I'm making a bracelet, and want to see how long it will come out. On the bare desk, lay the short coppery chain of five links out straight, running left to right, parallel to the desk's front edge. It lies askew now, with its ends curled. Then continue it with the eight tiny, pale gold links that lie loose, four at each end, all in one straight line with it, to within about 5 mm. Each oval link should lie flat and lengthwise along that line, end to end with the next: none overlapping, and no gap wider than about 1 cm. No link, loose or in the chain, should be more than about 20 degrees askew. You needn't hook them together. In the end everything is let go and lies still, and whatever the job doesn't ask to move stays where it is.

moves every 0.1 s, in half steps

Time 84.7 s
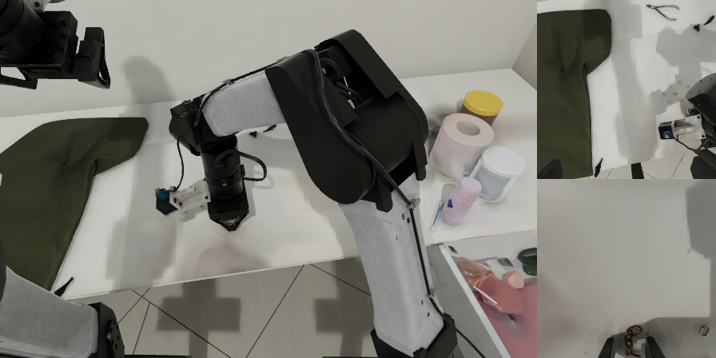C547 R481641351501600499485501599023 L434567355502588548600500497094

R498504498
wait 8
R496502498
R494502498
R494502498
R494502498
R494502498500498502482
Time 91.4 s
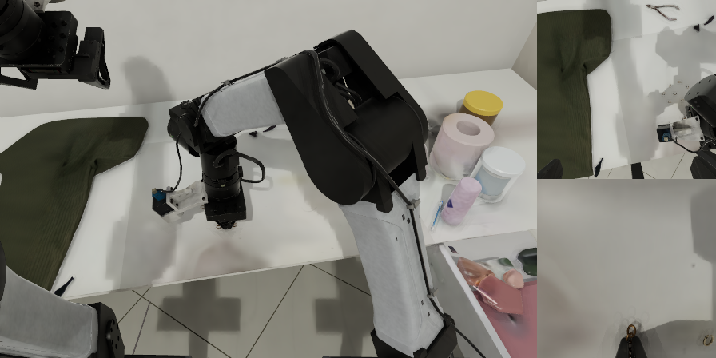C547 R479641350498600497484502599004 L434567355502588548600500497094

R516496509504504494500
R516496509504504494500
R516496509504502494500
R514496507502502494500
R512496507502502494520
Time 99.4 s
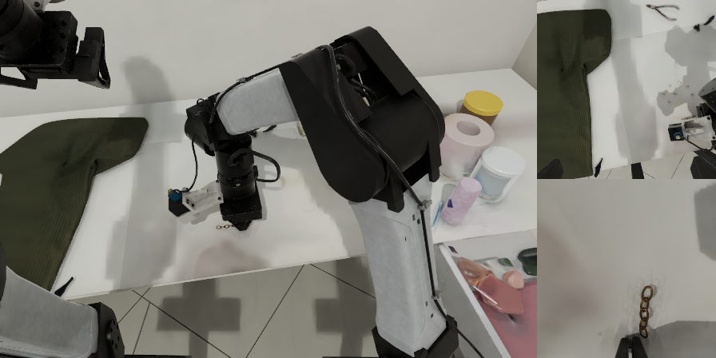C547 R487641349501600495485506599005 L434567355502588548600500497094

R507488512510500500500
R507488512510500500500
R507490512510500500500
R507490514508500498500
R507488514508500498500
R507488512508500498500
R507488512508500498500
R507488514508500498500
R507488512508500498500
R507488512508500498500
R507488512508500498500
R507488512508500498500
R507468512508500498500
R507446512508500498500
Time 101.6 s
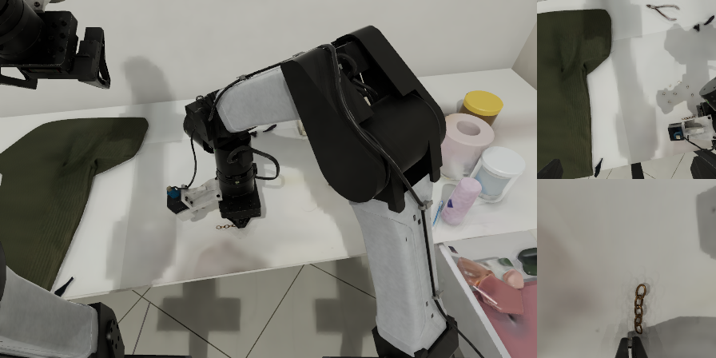C547 R486640350500600495485505599005 L434567355502588548600500497094

R508480510508500498500
R508478510508500498500
R508476510508500498500
R508476510508500498500
R508478510508500498500
R508478510508500498500
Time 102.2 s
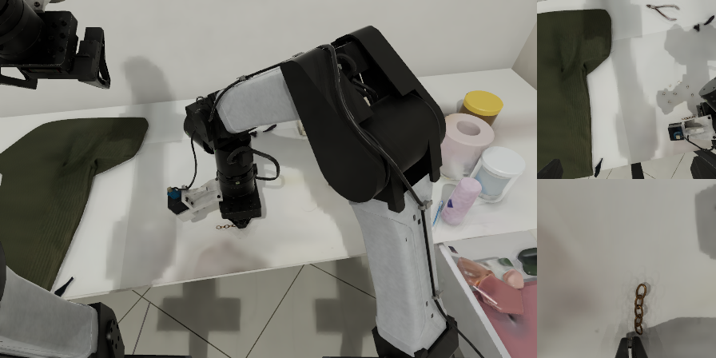C547 R486640350501600496485504599005 L434567355502588548600500497094

R506478508508500500500
R504480506506500500500
R502486504
R504496502
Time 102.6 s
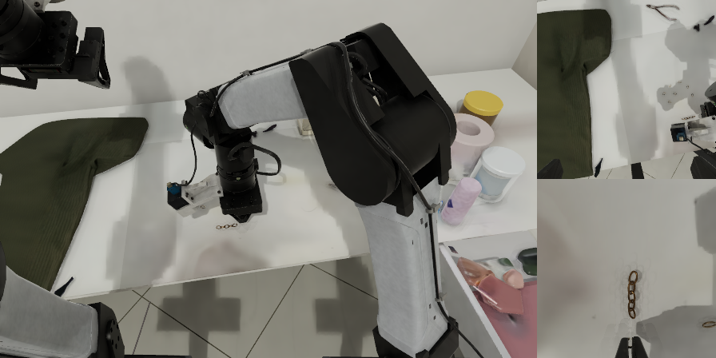C547 R487637351501600499485501599005 L434567355502588548600500497094

R502500500
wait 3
R498504504
R496506504
R496510504502500502500
R496516504
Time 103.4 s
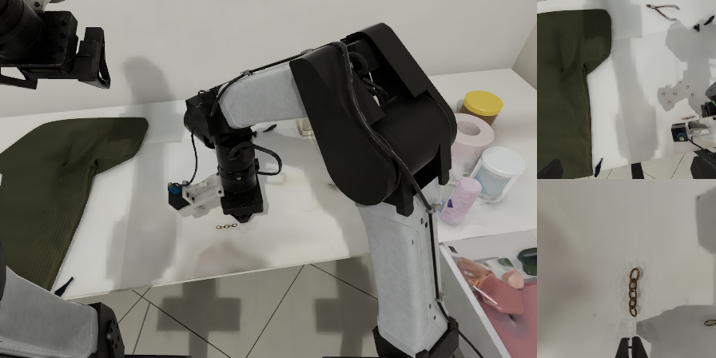C547 R487637351501600499485501599005 L434567355502588548600500497094

R496518504
R500520500
R500520498
R502518496
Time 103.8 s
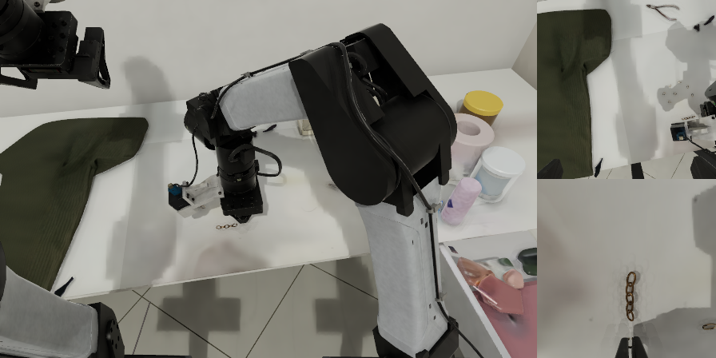C547 R487638351500600500485500599005 L434567355502588548600500497094

R500514498
R500514498
R500512498
R500514498
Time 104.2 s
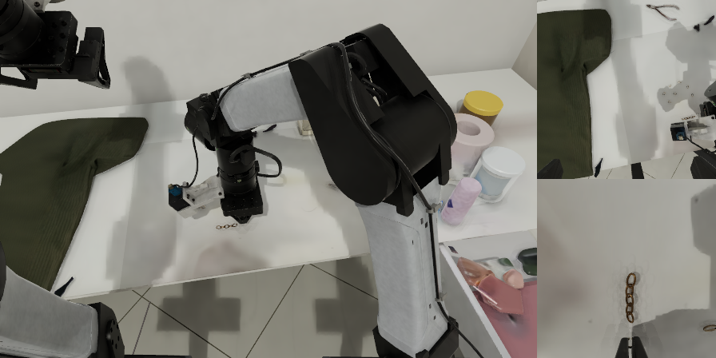C547 R487638351500600500485500599005 L434567355502588548600500497094

R500512498
R500510498
R500506500
R500506498
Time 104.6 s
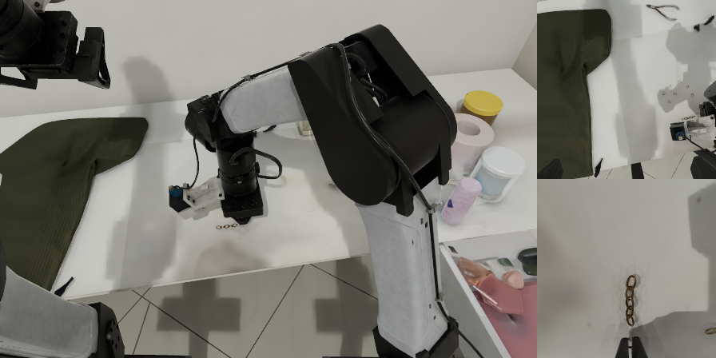C547 R487639351500600501485499599005 L434567355502588548600500497094

R500506498
R500504498
R500504498
R500504498
hold
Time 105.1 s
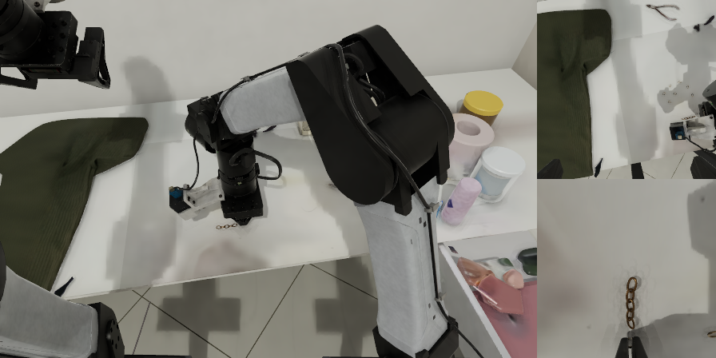C547 R487640351500600500485500599005 L434567355502588548600500497094

hold
hold
R500500500498500500520
R500500500498500500520
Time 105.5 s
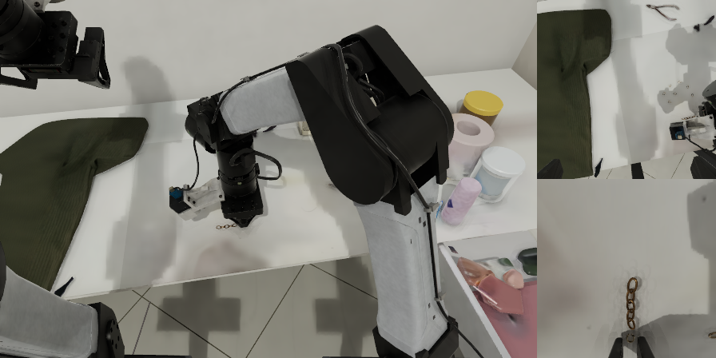C547 R487640351501600500485500599018 L434567355502588548600500497094

R500498500498500500512
R500494500
R498472504500510500500
R496452508500520500500
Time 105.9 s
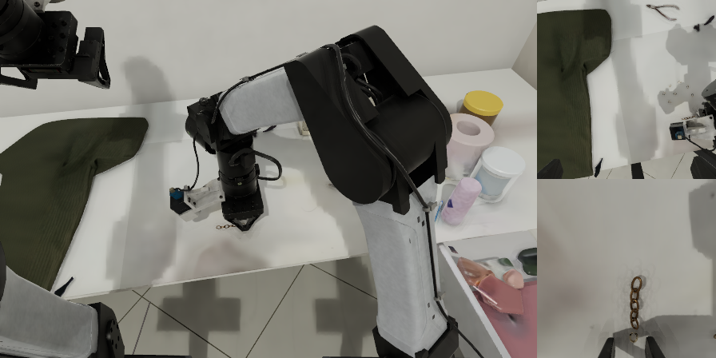C547 R487639351501600499486501599023 L434567355502588548600500497094

R491446530500564502500
R488450547500604502500
R489472562498638500500
R491494564496654498500
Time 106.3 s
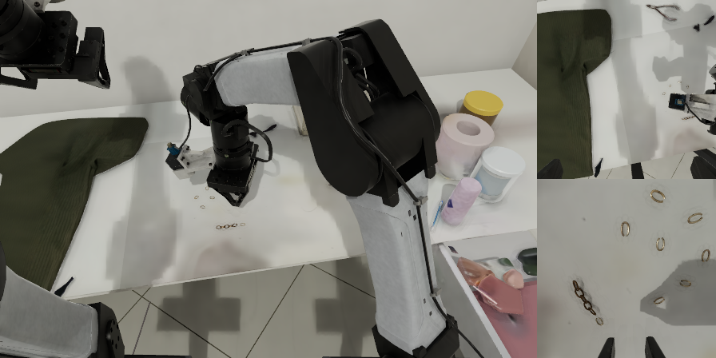C547 R484632360500600501531499595023 L434567355502588548600500497094

R494516546494662498500
R496524532494666498500
R499528516498640500500
R498530510500612500500
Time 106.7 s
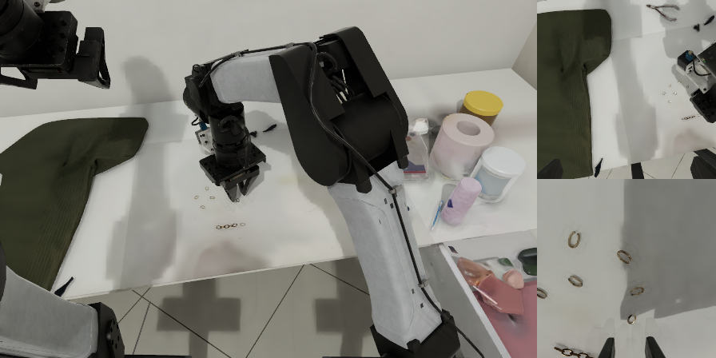C547 R484637365502600498586499552023 L434567355502588548600500497094

R496524508502574502500
R496526506502544502500
R498524506502524502500
R498520506502514500500
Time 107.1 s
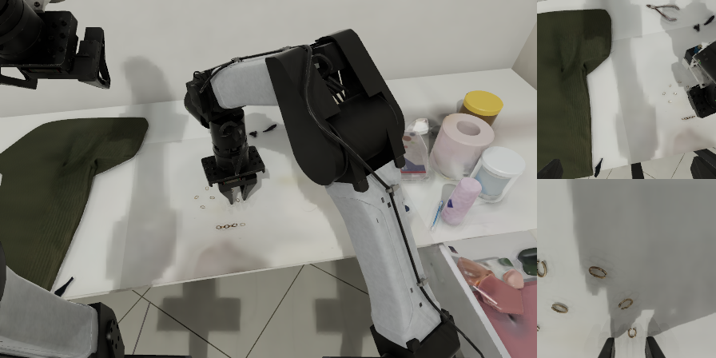C547 R484640365501600497595500532023 L434567355502588548600500497094

R498514506504510500500
R498510506504506500500
R500508506
R500506506
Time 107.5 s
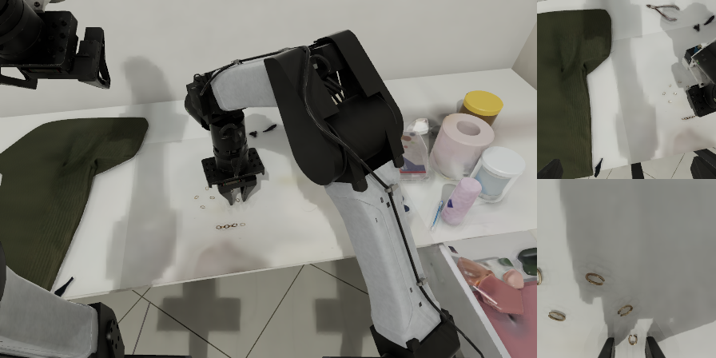C547 R484640365501600498595500530023 L434567355502588548600500497094

R500504504
R500504504
R500504502
hold
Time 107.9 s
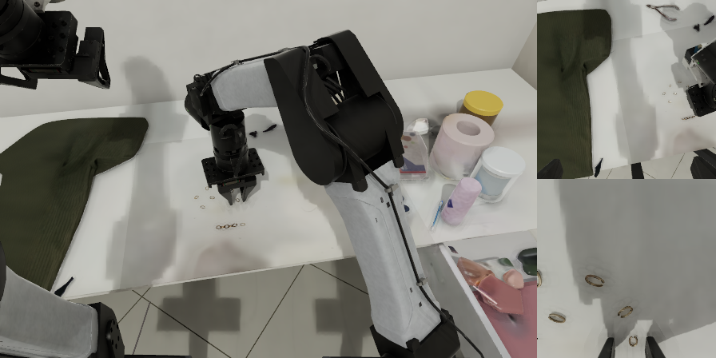C547 R484641365501600498596500529023 L434567355502588548600500497094

hold
hold
hold
hold
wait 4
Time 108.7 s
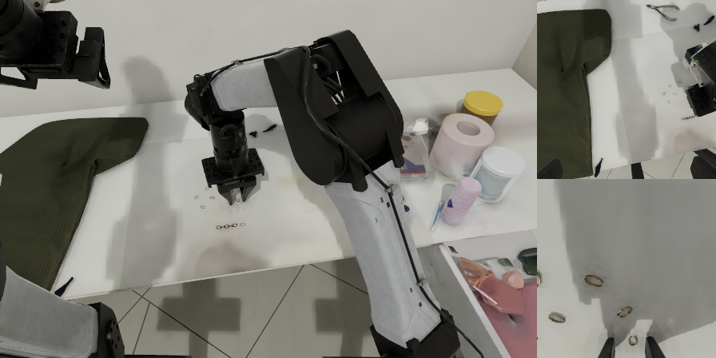C547 R484641365501600498596500528023 L434567355502588548600500497094

R500504500500500500482
R500506500500500500482
R504506500500500498492
R506506498
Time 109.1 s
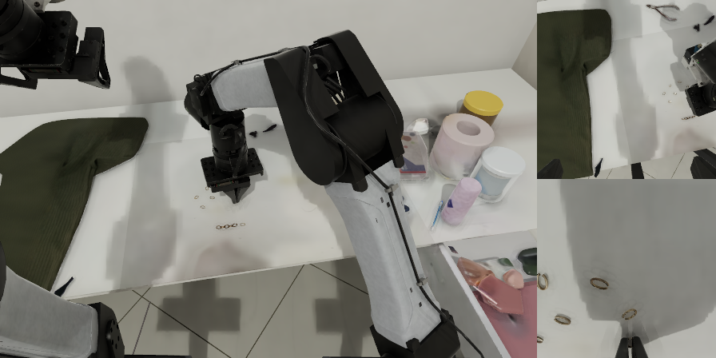C547 R483641365499600498596501528005 L434567355502588548600500497094

R506504498
R506502498
R510480490498490496500
R515460485496482496500
R519446473500438498500
R524434459504396500500
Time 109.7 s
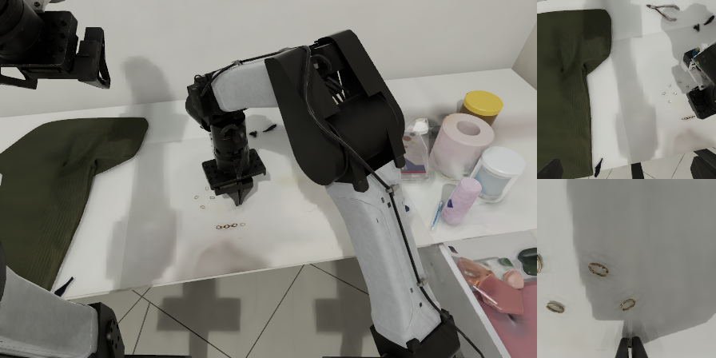C547 R485640363502600496591500541005 L434567355502588548600500497094

R524432449508362504500
R521432447510344508500
R510456460512334511500
R499480472510330510500
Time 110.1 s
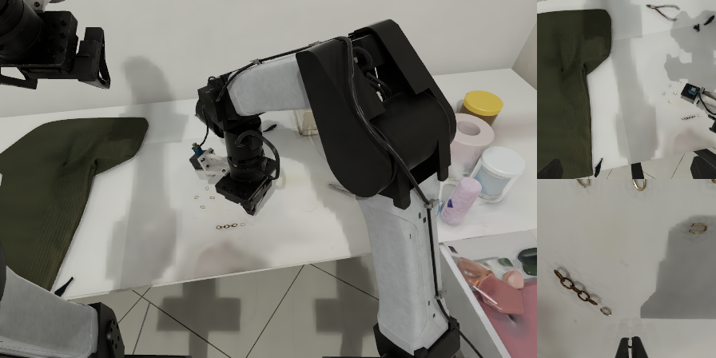C547 R492636353503600496545502589005 L434567355502588548600500497094

R490500490508356508500
R486508501508382508500
R484502507508422508500
R484500505506452508500
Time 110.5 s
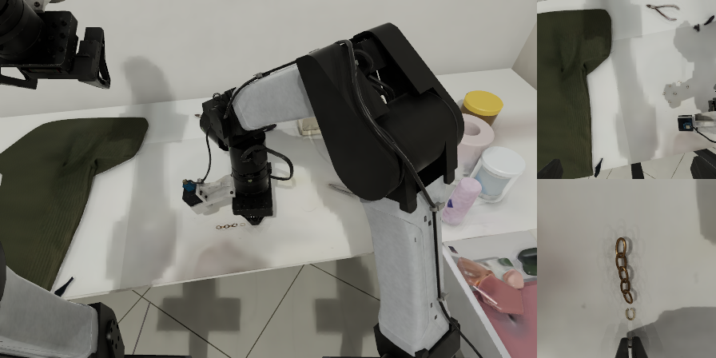C547 R493640351503600498495503600005 L434567355502588548600500497094

R484494503504474506500
R486492501502484506500
R486488501502488504500
R488488499500490504500
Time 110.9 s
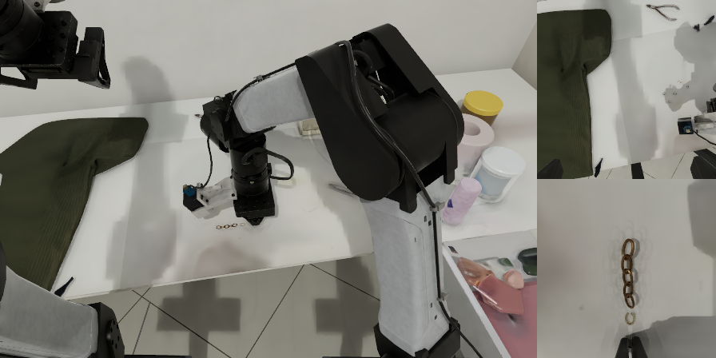C547 R493641352502600499489502599005 L434567355502588548600500497094

R488488499500492504500
R488488499500492504500
R488488499500494504500
R488488499500494504500
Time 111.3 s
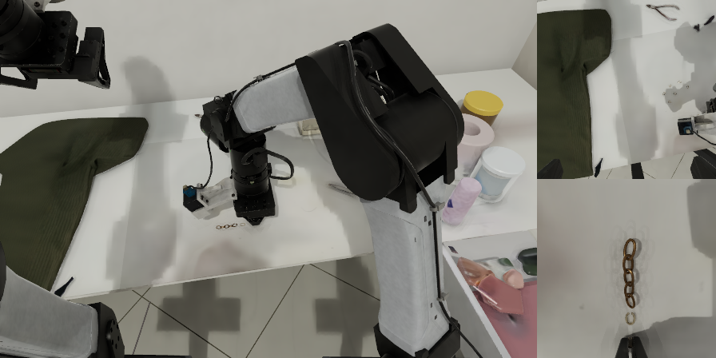C547 R493641352502600499487502599005 L434567355502588548600500497094

R488488499500494504500
R488488499
R490488500
R492490500
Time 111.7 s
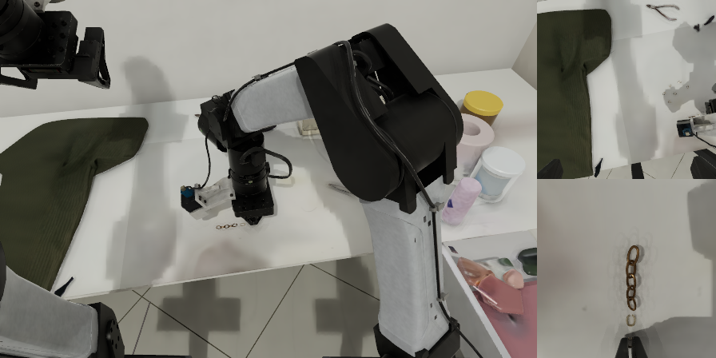C547 R491640352502600499485501599005 L434567355502588548600500497094

R496492500
R498494500
R498496500
hold
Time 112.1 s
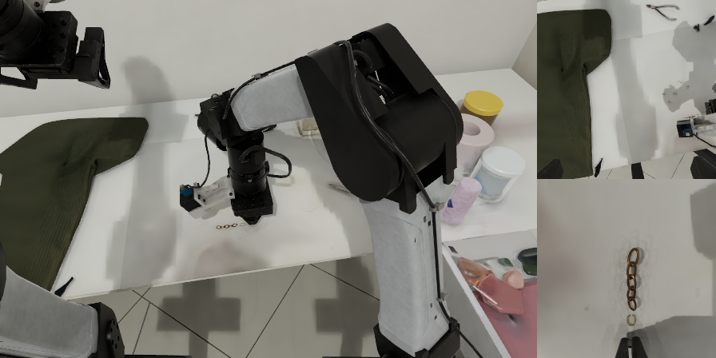C547 R491640352501600498485502599005 L434567355502588548600500497094

hold
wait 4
R500498502502502500520
R500498500502502500520
R500496502502502500512
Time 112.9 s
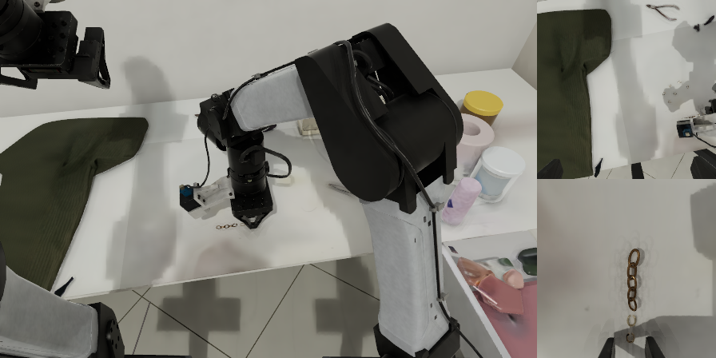C547 R491640352501600498485502599023 L434567355502588548600500497094

R500494502
R500476502502506500500
R500458504500510500500
R495446514500546500500
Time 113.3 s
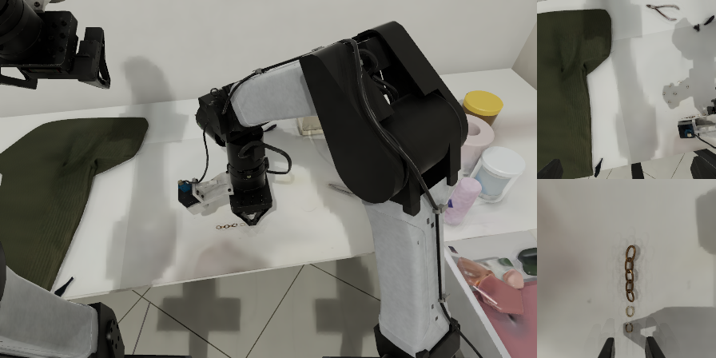C547 R490636352500600499488501599023 L434567355502588548600500497094

R491444522500580500500
R489466529498612498500
R486488535494632498500
R484510543490646496500
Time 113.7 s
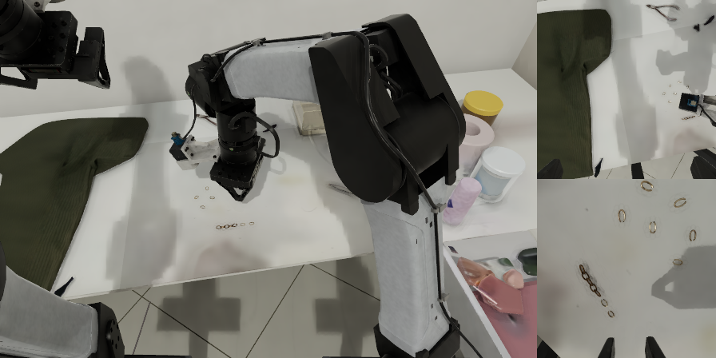C547 R486627359497600503536498593023 L434567355502588548600500497094

R484528545488652495500
R486532547488656495500
R488528549490658496500
R490526550492658498500
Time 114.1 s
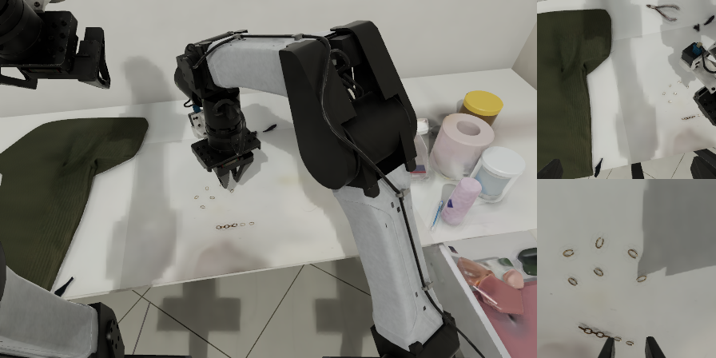C547 R481628367498600502588501547023 L434567355502588548600500497094

R494530544492658498500
R503546528490656496500
R507560520490654496500
R511570513490622496500
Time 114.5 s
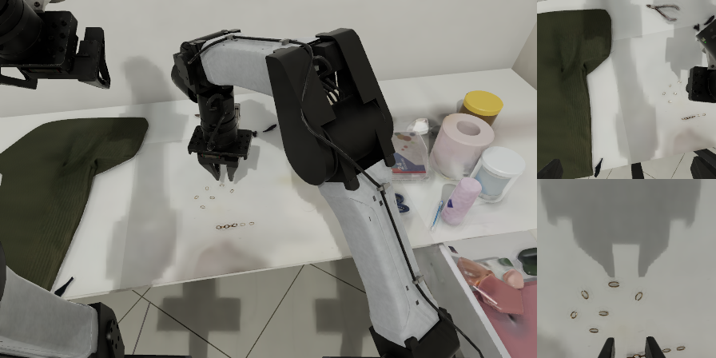C547 R478630370498600500598502478023 L434567355502588548600500497094

R512570511494590496500
R512566511496556496500
R514564509496534494500
R514558509496518494500
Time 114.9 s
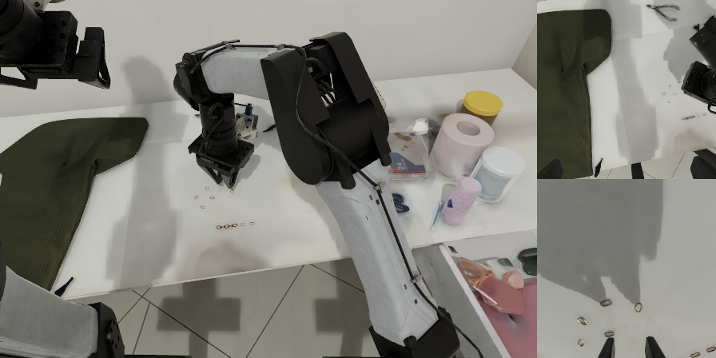C547 R478635371497600500588502452023 L434567355502588548600500497094

R514554509496512494500
R516548507496508494500
R516544507496506494500
R518542505496506492500
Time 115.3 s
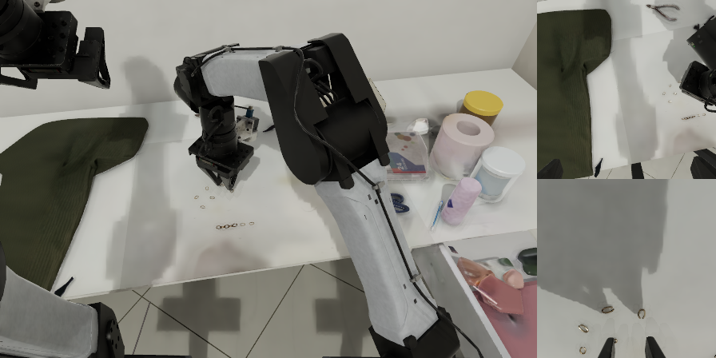C547 R478636371497600500587503451023 L434567355502588548600500497094

R518540505496506492500
R518540505496506492500
R518536503496504492500
R514522503498502494500
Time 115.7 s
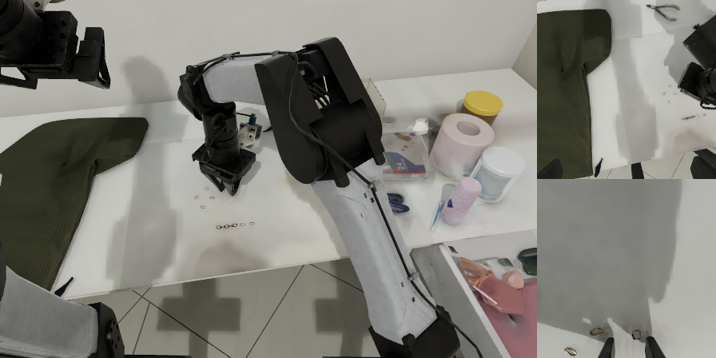C547 R479640371499600498586500449023 L434567355502588548600500497094

R508506504
R506502504
R506502504
R506502504
R506502504
R506502504
R506502504
R506502504
R506502504
R506502504
R506502504
R506490504
R506478504502496498500
R506482504
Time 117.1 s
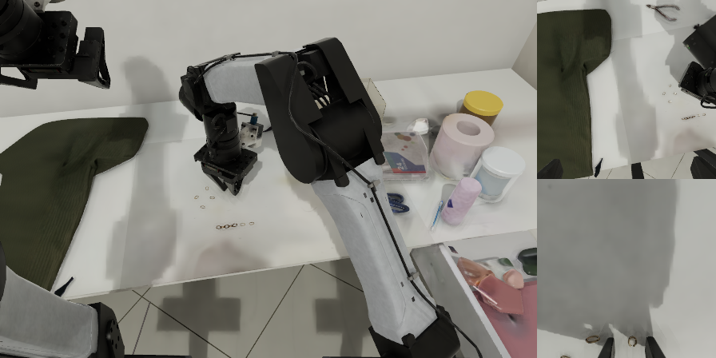C547 R481641372501600499586498449023 L434567355502588548600500497094

R502484500
R494490496498496504500
R490498494498496504500
R490500494498496504500
R490504494496496506500
R490502494496496506500
R490502492496496504500
R492502492496496504500
R492502492496496504500
R490502492496496504500
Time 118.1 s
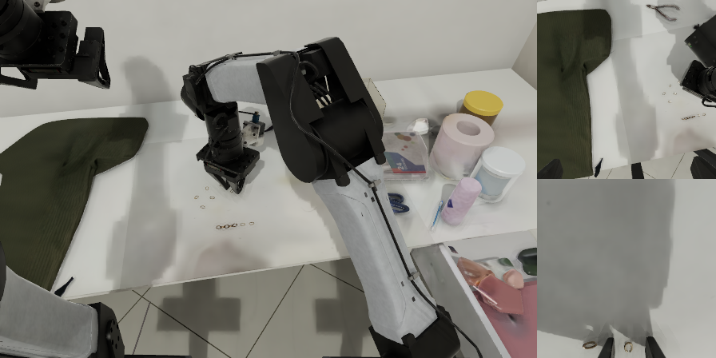C547 R482641372502600500586498449024 L434567355502588548600500497094

R490502492496496504500
R490502494498498504500
R492502494
R492502494
R492502492
R494502492
R496502494
R496502494
R496502494
R496502494
R496502494
R496502494
R496502494
R498502494
R498502494
R498502494
R496490494
R496478494
R494482494
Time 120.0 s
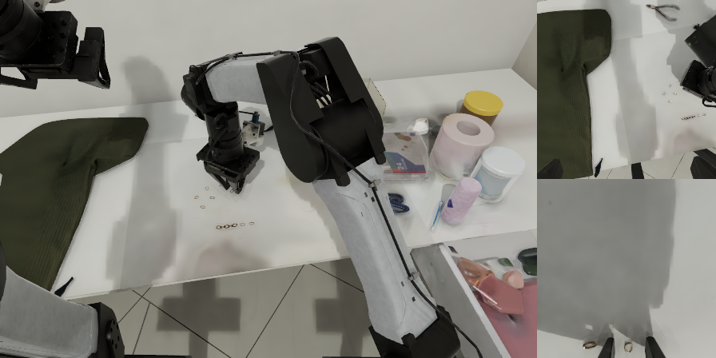C547 R481641372502600499586498450024 L434567355502588548600500497094

R492484494
R496490496
R498496498
R498500498
R498502498
R498502498
R498502496
R500502496
R500502494
R498502496
R500502496
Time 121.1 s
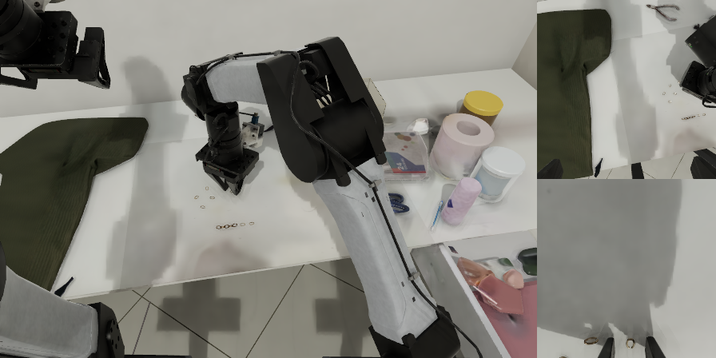C547 R481641372500600499586499450024 L434567355502588548600500497094

R498502496
R498502496
R498502496
R498502496
R498502496
R500502496
R498502496
R500508496
R498512496
R500510494500500500482
R500506494498500498482
R504504494498500496492
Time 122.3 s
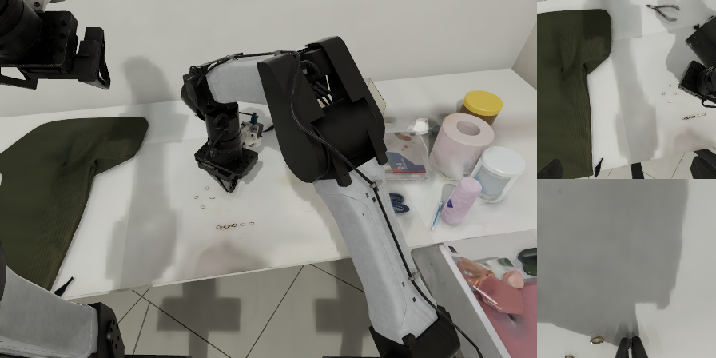C547 R480641372498600500586501450005 L434567355502588548600500497094

R504504494
R504502494
R504500494
R509480486494494494500
R513460481492490492500
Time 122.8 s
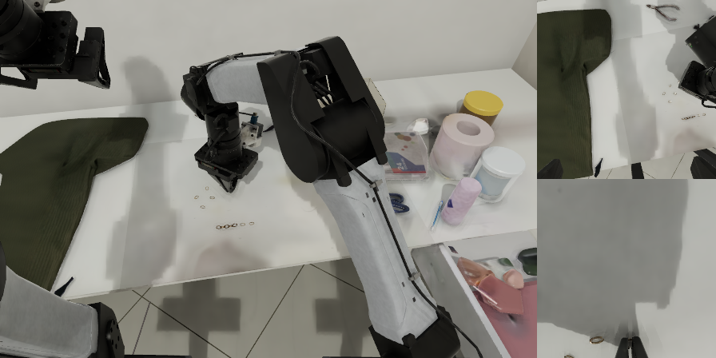C547 R480641372499600499587500450005 L434567355502588548600500497094

R515444479496456494500
R511430484504422500500
R515432481508390504500
R521430473512370507500
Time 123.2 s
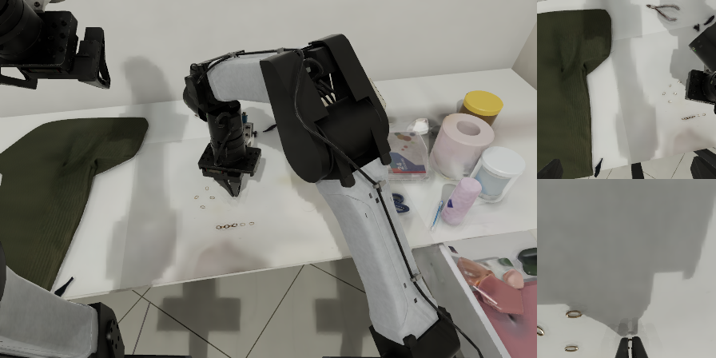C547 R484639367502600494599497484005 L434567355502588548600500497094

R528434463512358509500
R528440463514352511500
R528448465514350509500
R528452465512348509500
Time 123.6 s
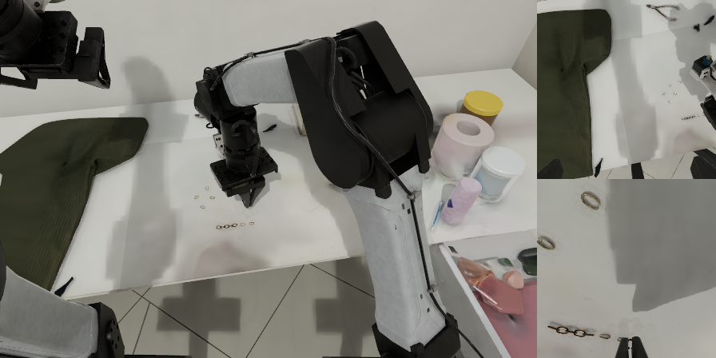C547 R490635358502600494586501551005 L434567355502588548600500497094

R521456477514348511500
R517460485514346511500
R508478496516350511500
R500494504516352509500
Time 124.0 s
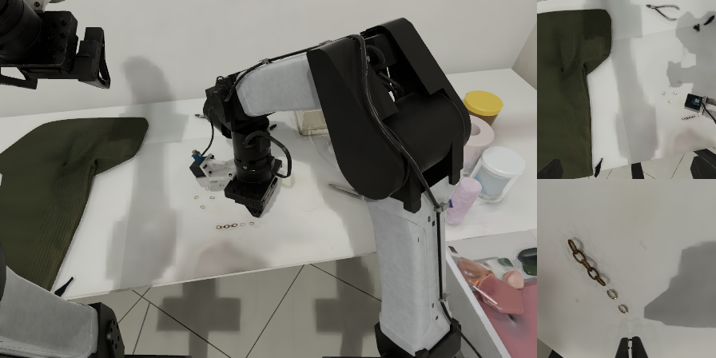C547 R494636352502600495530504595005 L434567355502588548600500497094

R498504510514384507500
R495506514514414507500
R495498516512450505500
R495496512510472504500
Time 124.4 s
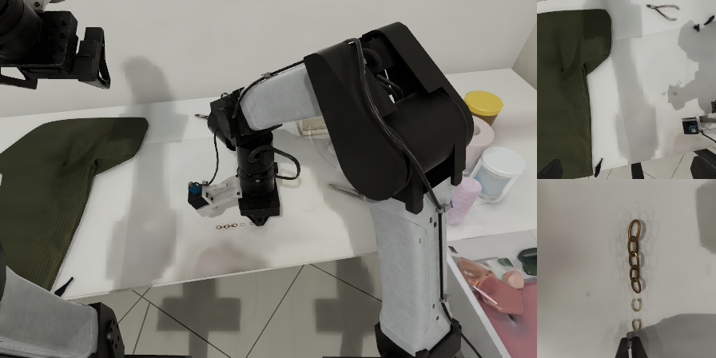C547 R494640351501600497490504599005 L434567355502588548600500497094

R497490512508486502500
R500490508506492500500
R500486508504496500500
R500486508
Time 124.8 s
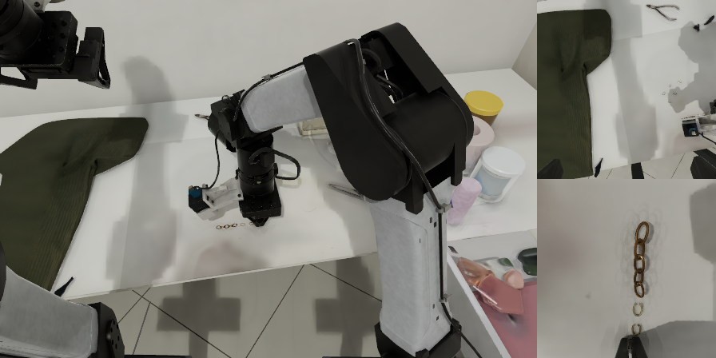C547 R494641351501600497485503599005 L434567355502588548600500497094

R500486506
R500486506
R500486508
R500486508
R500488506
R498488506
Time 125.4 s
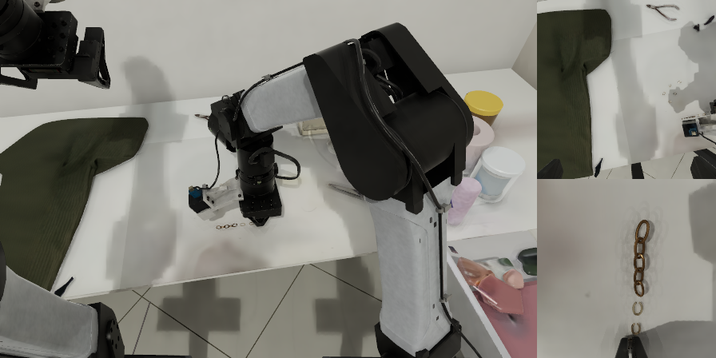C547 R495641351501600497485503599005 L434567355502588548600500497094

R498488506
R498488506
R496488504
R498490502
